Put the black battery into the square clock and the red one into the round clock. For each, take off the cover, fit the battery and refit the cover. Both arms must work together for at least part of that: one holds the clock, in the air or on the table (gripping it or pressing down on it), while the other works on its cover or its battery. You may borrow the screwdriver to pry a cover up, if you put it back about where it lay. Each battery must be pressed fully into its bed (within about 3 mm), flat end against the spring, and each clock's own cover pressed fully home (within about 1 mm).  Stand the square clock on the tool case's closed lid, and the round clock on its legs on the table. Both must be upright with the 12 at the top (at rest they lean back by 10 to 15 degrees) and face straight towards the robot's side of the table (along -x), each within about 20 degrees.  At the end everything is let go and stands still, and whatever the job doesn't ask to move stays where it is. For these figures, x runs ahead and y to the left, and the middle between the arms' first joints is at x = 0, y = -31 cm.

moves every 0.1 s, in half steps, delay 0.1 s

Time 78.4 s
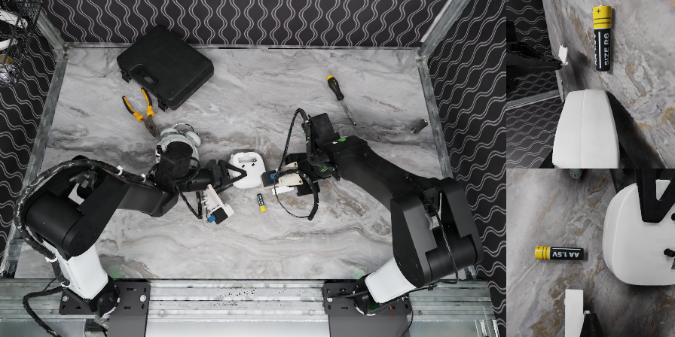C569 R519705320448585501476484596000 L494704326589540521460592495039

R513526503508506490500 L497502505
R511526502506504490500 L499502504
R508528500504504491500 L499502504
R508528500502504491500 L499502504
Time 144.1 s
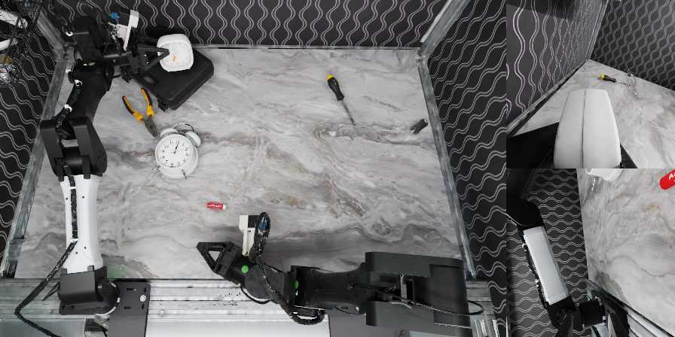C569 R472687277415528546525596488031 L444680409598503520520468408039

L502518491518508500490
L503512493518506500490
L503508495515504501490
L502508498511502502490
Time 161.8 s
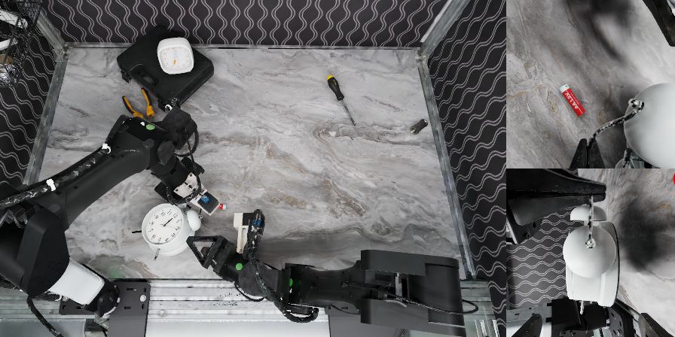C569 R469687279415528545525596488081 L468693306534591477436504423005

hold
hold
R489502505502502500500
R478504511500506502500
R469506517500508502500
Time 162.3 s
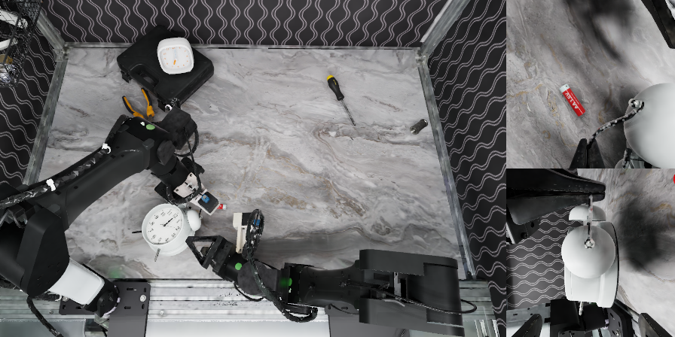C569 R467688279416528545526596488081 L468693306534591477437504423005

R468502522501512504500
R469498525501510506500
R473496525501510506500
R479496523499508506500
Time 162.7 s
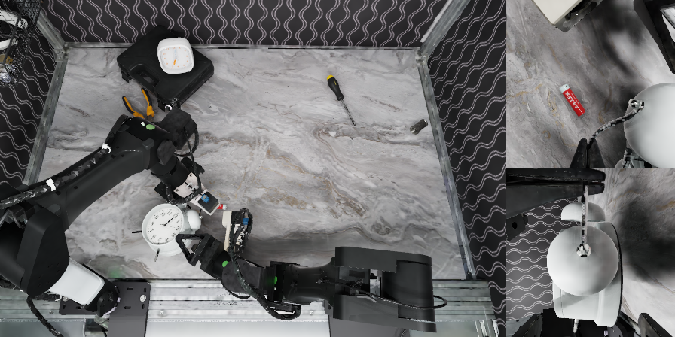C569 R462690281417529547527596488081 L468693306534591477437504423005

R487492515499506506500
R489492515501506506500
R489494513501504506500
R487496513501504504500
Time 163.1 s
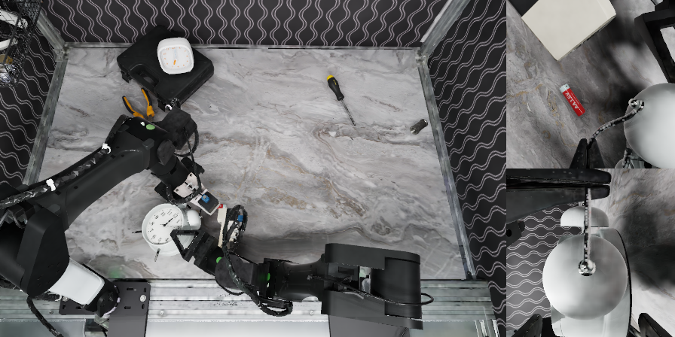C569 R459690283417529548526596487081 L468693306534591477437504423005

R487496513
R485494514
R488498511
R493500506
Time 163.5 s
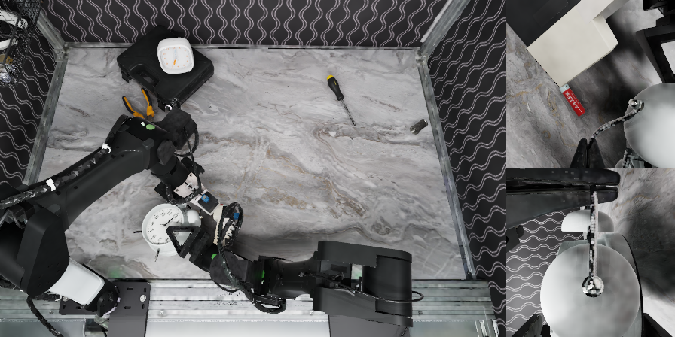C569 R457690285418528550525596487081 L468693306534591477437504423005

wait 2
R500496500
R500496500
R500496500
hold
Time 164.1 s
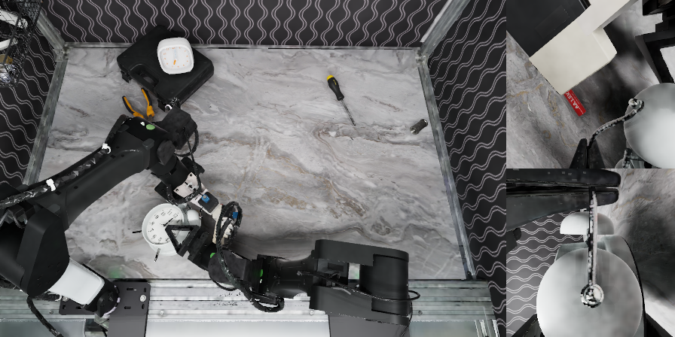C569 R456691286418528550525596487081 L468693306534591477437504423005

hold
hold
hold
R500502500498500500460
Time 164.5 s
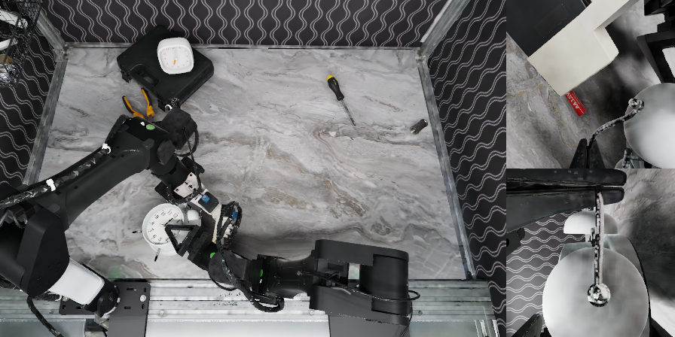C569 R456690286418527550524596487081 L468693306534591477437505423005

R502502500498500500460
R502502500500500500460
R500494500499500504460
R500494500499500504460
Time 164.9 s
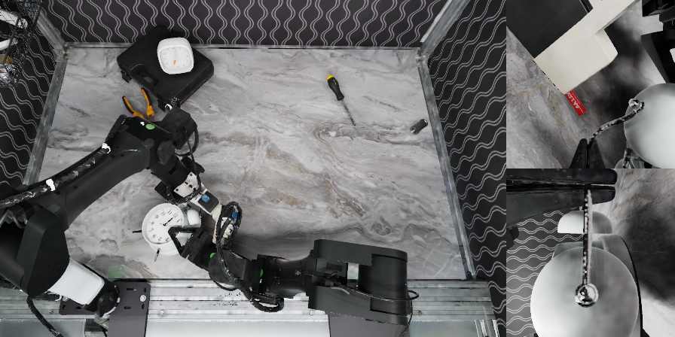C569 R456691285418528550525596487054 L468693306534591477437505423005

R500494500499500504460
R500494500
R500494500
R500494500
R500494500
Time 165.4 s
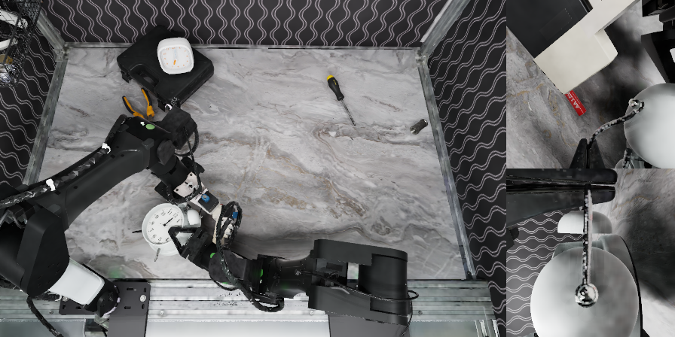C569 R456691285418528549525596487054 L468693306534591477437504423005

R500494500
R500494500
R498496500
R498496500
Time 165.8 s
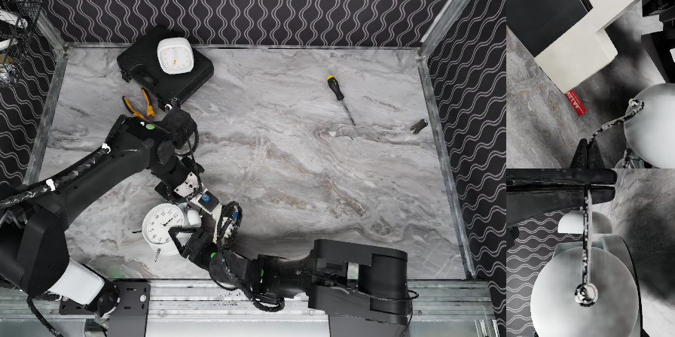C569 R456691285418528549525596487054 L468693306534591477437504422005

R498496500
R498496500
R498496500
R498496500
R498496500
R498496502 L500500498500502500526
R500496502 L500502498500502500526
L500500498500500500518
R500496500
R500496500
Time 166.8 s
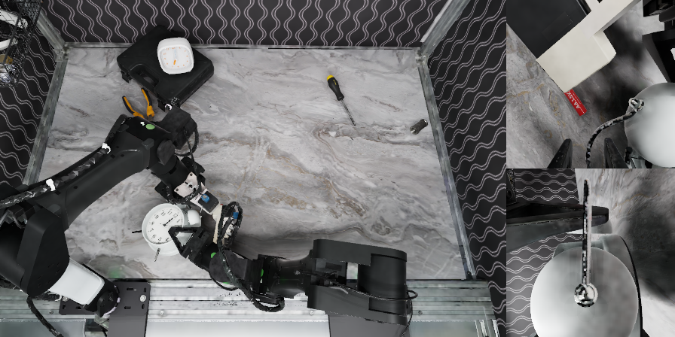C569 R456691285417528549523596485054 L468693307534591477437505423029

R500496502
R500496502 L492486502
R500496502 L487470507
L482454510
L480442513
L482448512497490505500
L486458509495480507500
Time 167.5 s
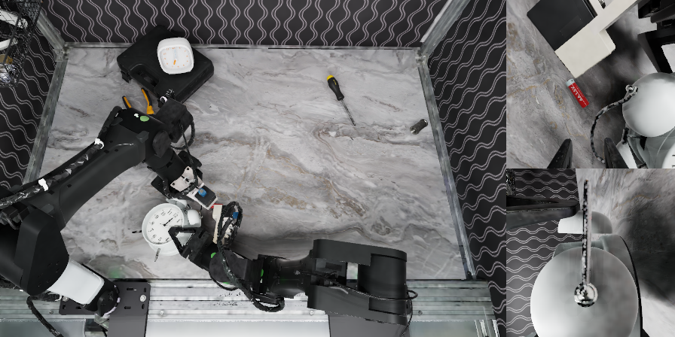C569 R456691285417527549524596487054 L467688309535591478437505423029

L492472510492466512500
L495482515491456514500
L499486523491448516500
L502492528492444518500
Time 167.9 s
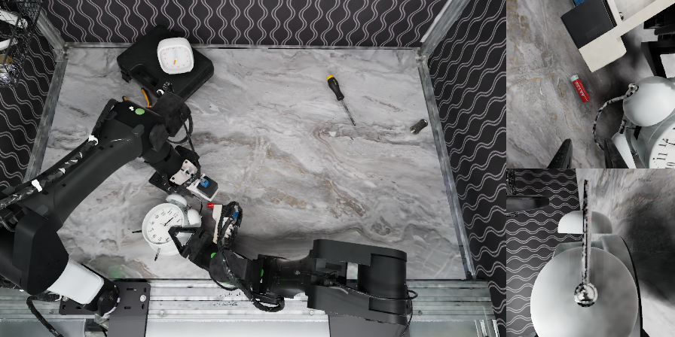C569 R456691286418527549524596487054 L467684310535591479448500415029

L507498529492442518500
L507504533492442520500
L511510532492442520500
L514510534494442520500
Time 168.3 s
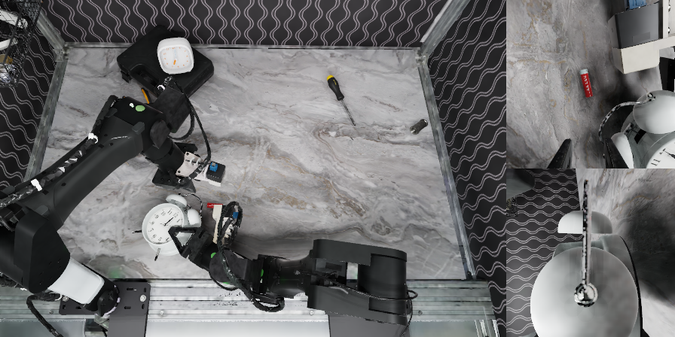C569 R456691286418527549524596487054 L468684313532593482476490404029

R500498500538490477490 L514510534494442518500
R500498500576480454490 L512508534496442517500
R500498500606470435490 L508506529486414520500
R498498500623466425490 L505502523476384522500
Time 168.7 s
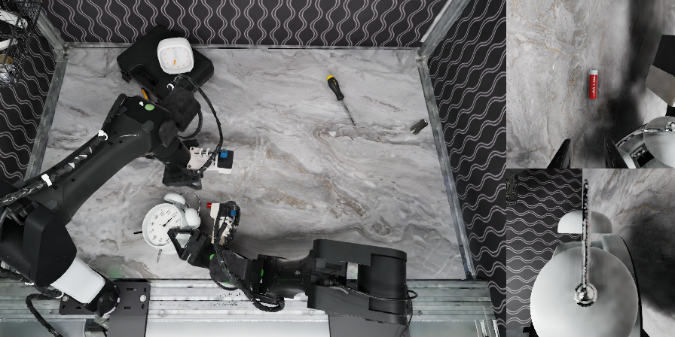C569 R457691286418527550535593507054 L469685315529594485500484401029

R498498500630462420490 L503500522468362523500
R498498498633462417490 L503500522464350524500
R498498500635460417490 L502500520463346525500
R498498498637460416490 L502500520462342523500
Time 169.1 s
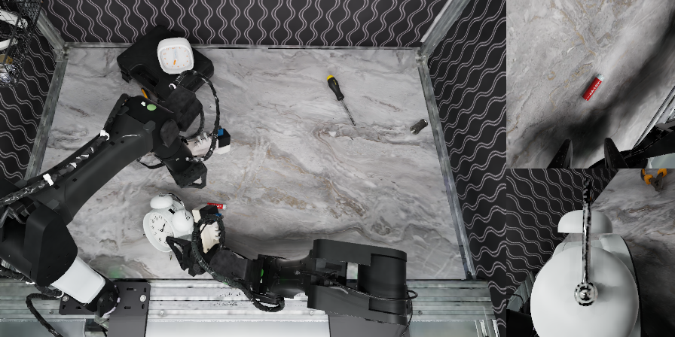C569 R457691286418527551557553563054 L469685315528595486559471424029

R498498500637460416490 L502500518473384518500
R497498497637460416490 L502500518487428513500
R498498498635460417490 L502500518498462509500
R498498498635460417490 L502500518501480506500
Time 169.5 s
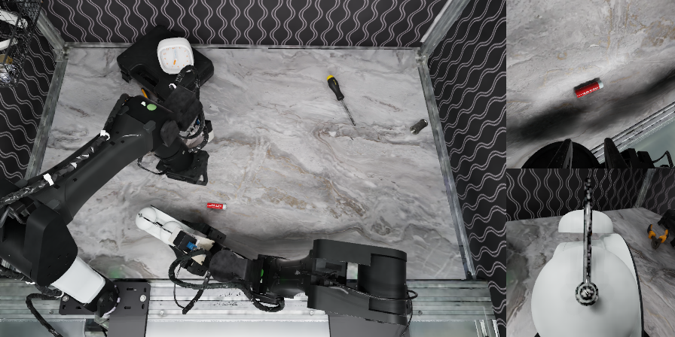C569 R457691286419527551547479586054 L469685315528595486590469469029

R498498498635460417490 L502500518505488505500
R497498497635460417490 L502500518507494505500
R498498498635460417490 L502500516507498503500
R498498498635460417490 L501502512
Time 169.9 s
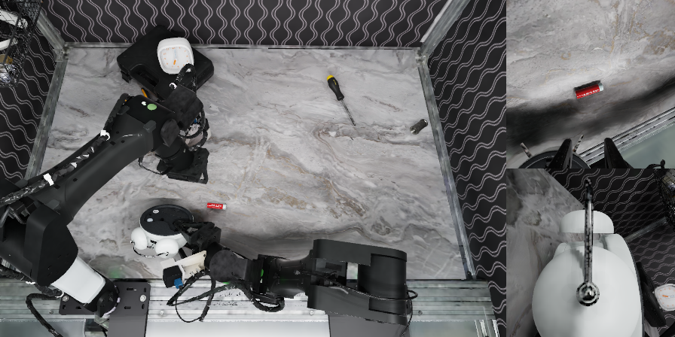C569 R457690286418526552509418556054 L470685316527595487592471476029

R499520496595468438490 L479502486
R501542494554474459490 L457502463
R500558492523482474490 L440500442
R500566492508486482490 L434496435
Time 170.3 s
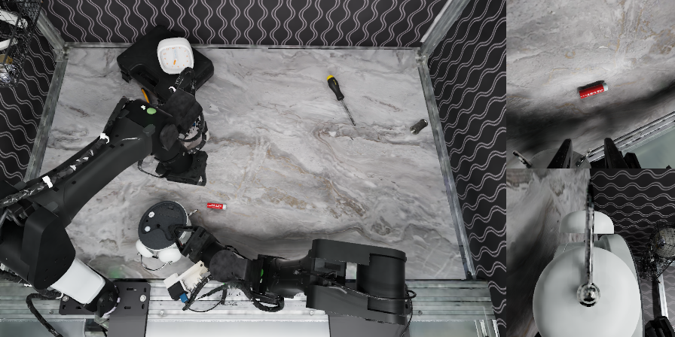C569 R457692286418526551477403513054 L467687314526596487593472476029

R502562491499488488490 L434498441
R500548492497490495490 L438506444
R498534492496492499490 L456508459
R498528490496492501490 L466514467
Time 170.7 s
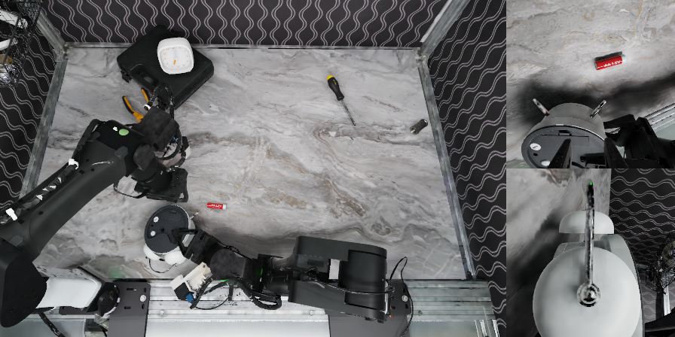C569 R457699286418531549470405509054 L458687305526596488593472476029

R498526492496494501490 L472520474
R498526492496494501490 L472524474
R501528494494494499490 L476520477
R501524494494496499490 L482514482
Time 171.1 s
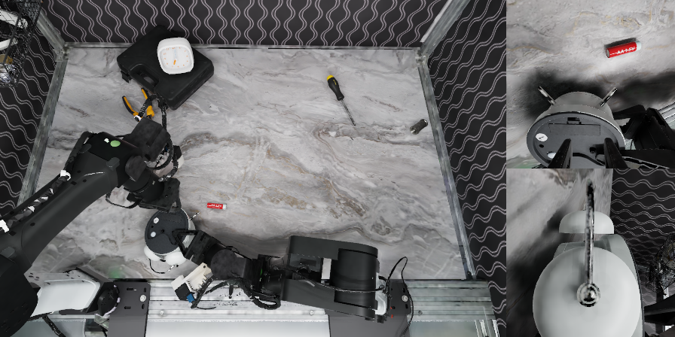C569 R457701286418530548470405508054 L454690301526596488593472476029

R501522494494496499490 L485512487
R500520492494496499490 L488514490
R500520492494496499490 L488518490
R500520492494496499490 L490518490
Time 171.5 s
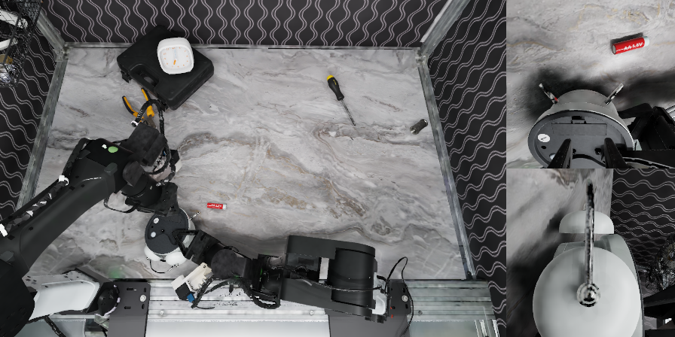C569 R457701286418530548470405508054 L452692300526596488593472476029

R500520492494496499490 L490516490
R501518494494496499490 L492508492
R503516493496496499490 L492504492
R503516495 L492502494
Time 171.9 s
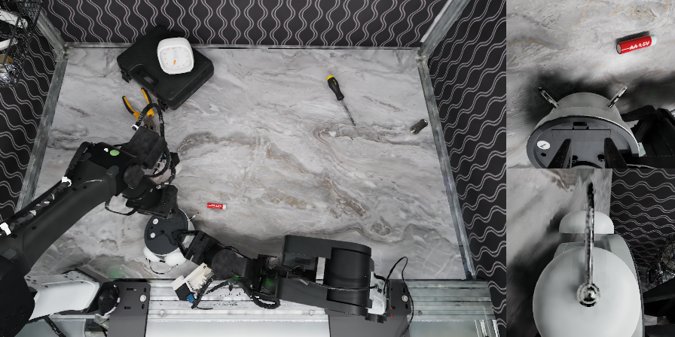C569 R457702286417529547472404509054 L452694299526596488593472475029

R505514497 L492502492
R503514497497500495490 L492502490
R503514497499500494490 L494500491
R503514497499500494490 L497498495
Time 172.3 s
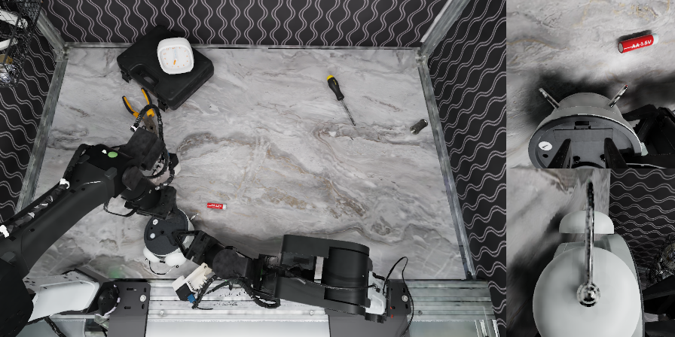C569 R457702286416528546473404510054 L451695299526596489593472475029

R503514497499500494490
R504514499499500494490
R504514499499500494490
R504512499499500494490
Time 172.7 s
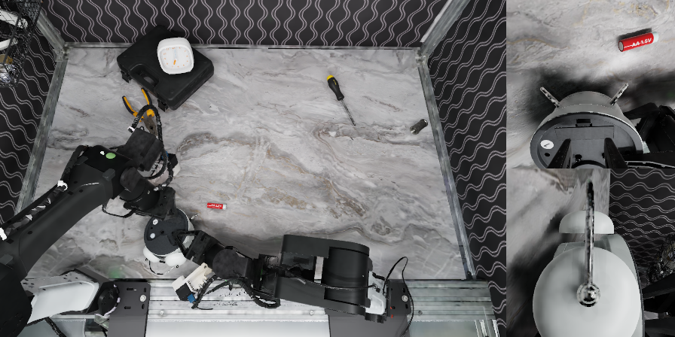C569 R457702286416528546473404510054 L451694298527596489592472474029

R504512499499500494490
R504512499499500494490
R504512499499500494490
R504512499499500494490
R504512499
R504512499499500494490 L498508500498496500495
R504512499 L498514502496494499495
R504512499 L499518506495492497500
R504510499 L502518510497494497500
R504508499 L506522509
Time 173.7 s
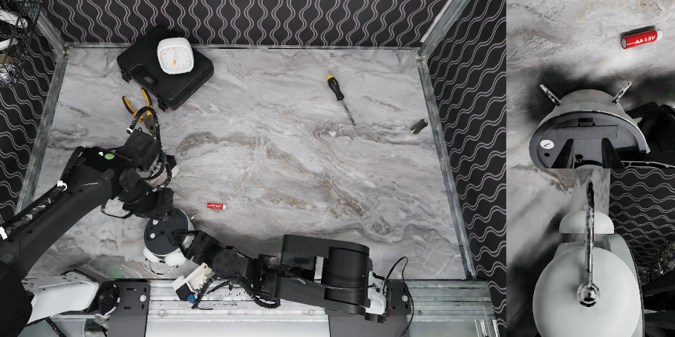C569 R457702286416528546473404510054 L450695298528595488592470476025

R504508499 L508524506
R504508499 L510524506
R502508500 L510518508
R502508500 L508512508
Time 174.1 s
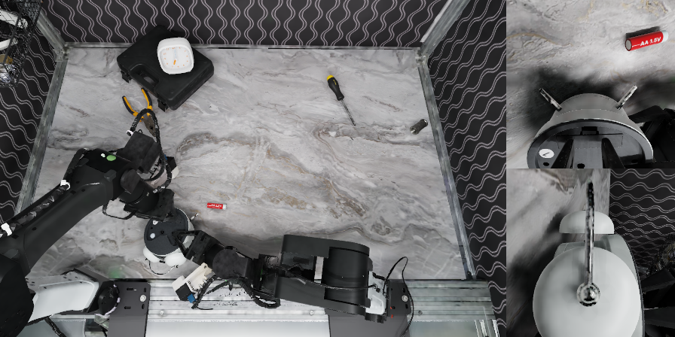C569 R457702286416529546473404510054 L450698298528595488592470477025

R502508502 L506510509
R504506501 L506510507
R502506502 L505510505
R502506500 L505510503
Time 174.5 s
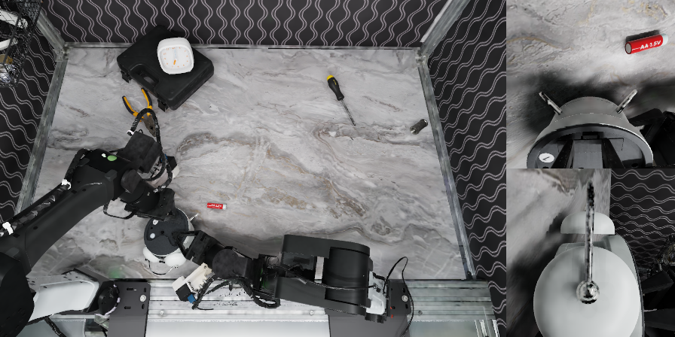C569 R457702285416529546472404510054 L451698298529595488592469477025

R502506502 L505508503
R502506502 L503504503
R502504502
R502504502
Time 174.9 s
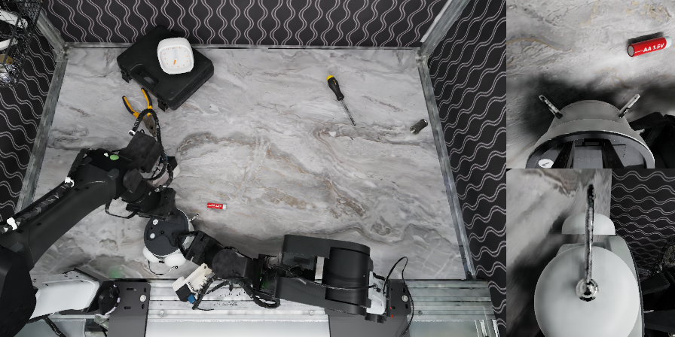C569 R457702285416529545472405510054 L451699299529595488593469479025

R502504502
R502504502
R502504502
R502504502
R502504502
R502504502 L500500500500500502475
R502504502 L500500500500500502475
R502504502 L498500500500500502490
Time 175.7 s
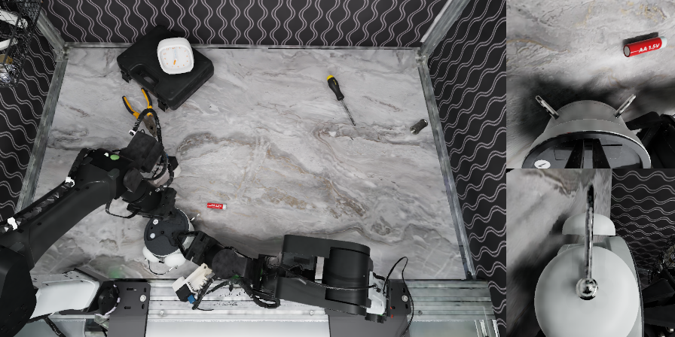C569 R457703285416530545472405511054 L452699299530595487592468478010

L494502501500500502491
L496502501500500502491
L497502503
L497502503
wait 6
L496494501
L496490501
L494482501
L493474504
L489462505
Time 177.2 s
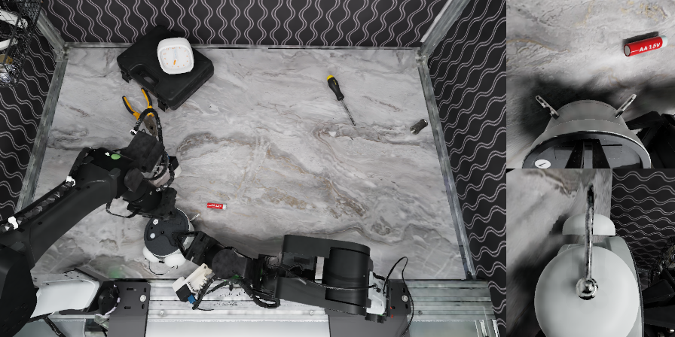C569 R457703285416530545472405510054 L452699299529595487592469478010

L487452505
L489460505
L494470499
L496478493
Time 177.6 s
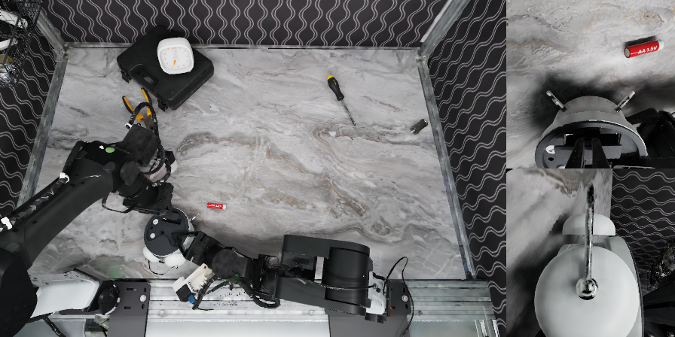C569 R457703285416529545472405509054 L450696300527595487593470479010

L499480494
L499480496
L502480498
L502480500
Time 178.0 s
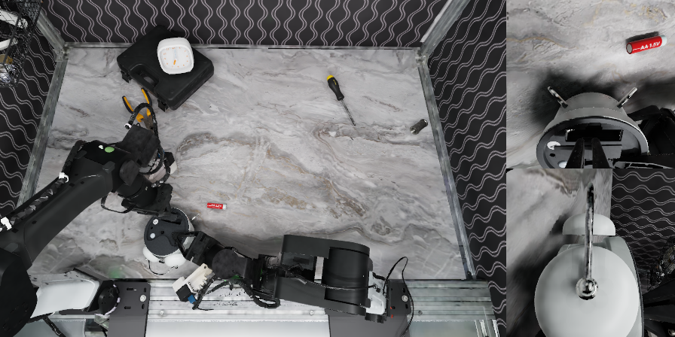C569 R457703285416529545472405510054 L449695300527595486593471478010

L504484499
L504492499
L503498497
hold
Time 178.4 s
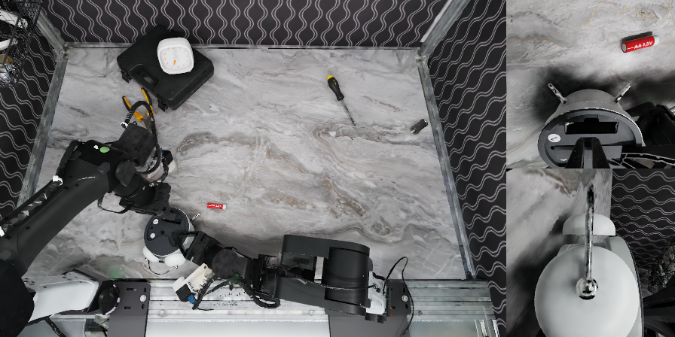C569 R457703285416529545472405510054 L449693300528595488593470478010

hold
hold
hold
L505496513507498503491
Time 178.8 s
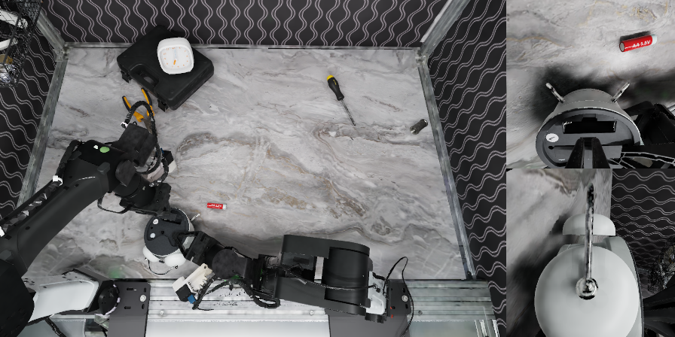C569 R457703285416529545472405510054 L450693299528595487593469478010

L508492525513498505491
L513496540523498509491
L516500554527496512491
L521510567532496513491
L522518581534494515491
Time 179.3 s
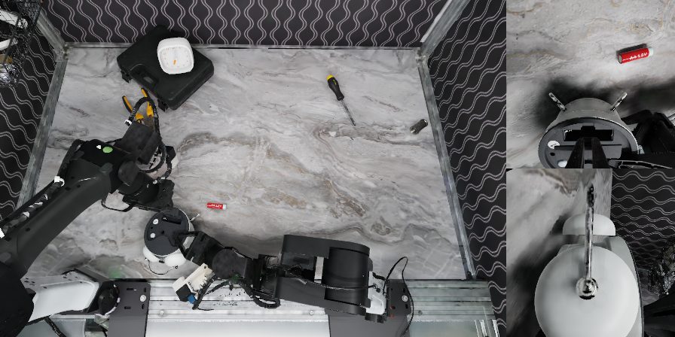C569 R457703285416529545472405510054 L451692303526596494593474475010

L526534590536492516491
L528546598539492518491
L525540587536492514491
L519542578536492513491
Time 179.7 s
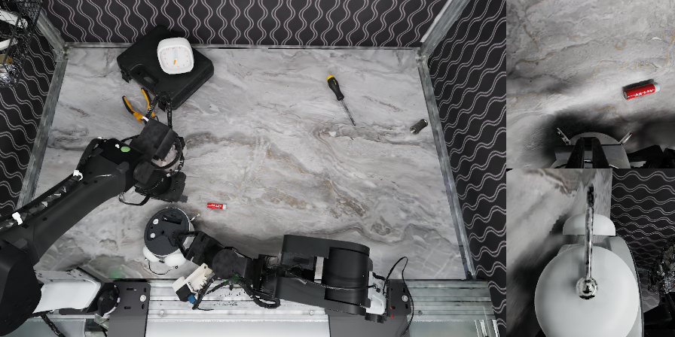C569 R457703285416529545472405510054 L455697313519598508595483473010

L515542566533492511491
L512548555529492512491
L510548543523494511491
L506542536520494508491
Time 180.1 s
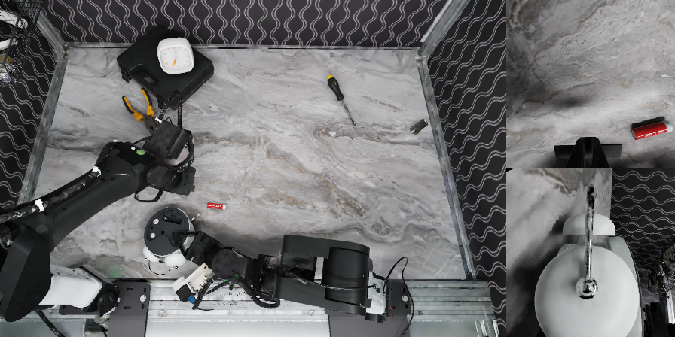C569 R457703285416529545472405510054 L458702321515597521596491473009

L505536530516494507491
L503534522514494507491
L504534518512496506491
L501530512510496506491
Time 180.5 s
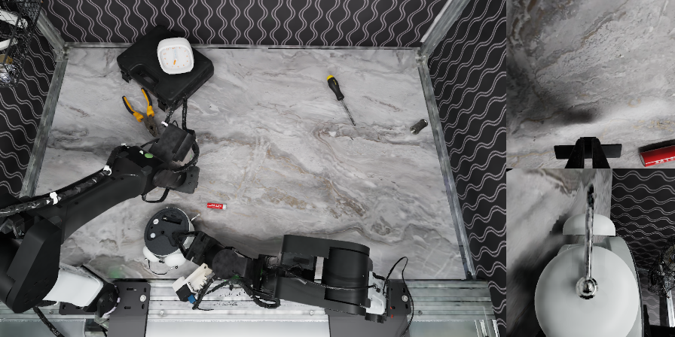C569 R457703285416529545472405510054 L459705324513596526596494473009

L498530511507496505491
L500530508507496505491
L499532506505496505491
L499528504503496505491
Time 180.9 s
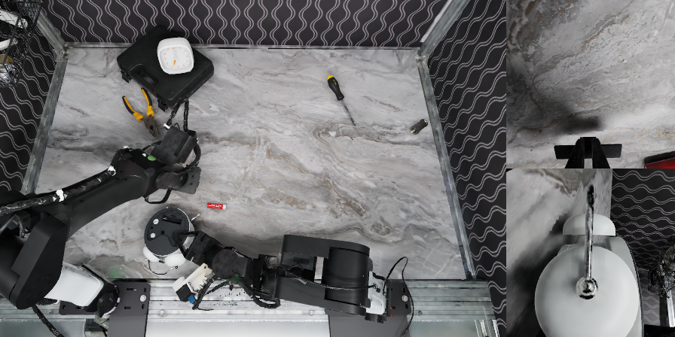C569 R457703285416529545472405510054 L459708325513595528596495473009

L499522504503496505491
L498518502503498503491
L498516502505498503491
L498516502503498503491
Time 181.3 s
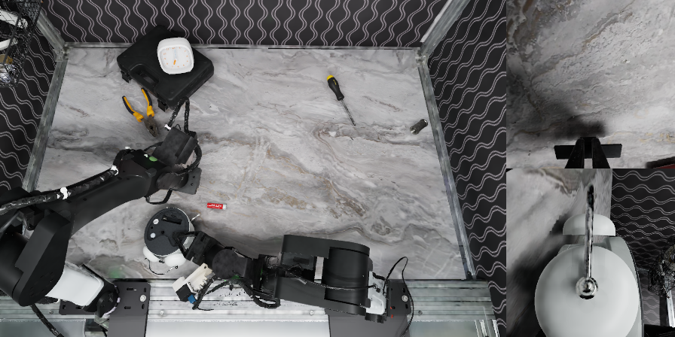C569 R457703285416529545472405510054 L459709325513595528596495474009

L498516502503498505491
L498514502
L498510500
L496504501
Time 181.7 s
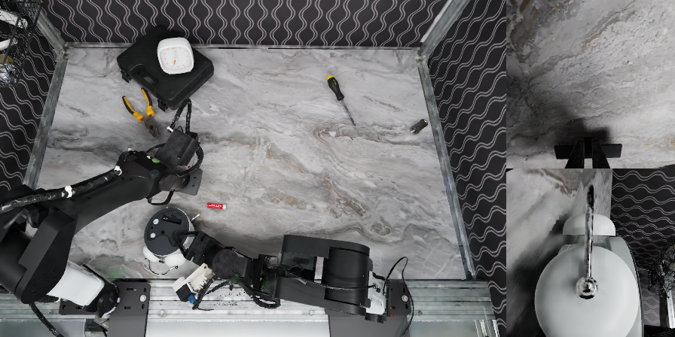C569 R457703285416530545472405510054 L459710326511595529596497474009

hold
hold
hold
L500500498500500498514
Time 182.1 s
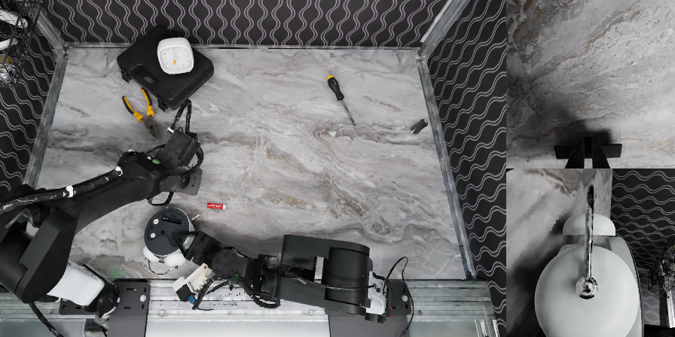C569 R457703285416530545472405510053 L458711326510595530597498474009

L500500498500500498511
L500500498500500498509
hold
hold
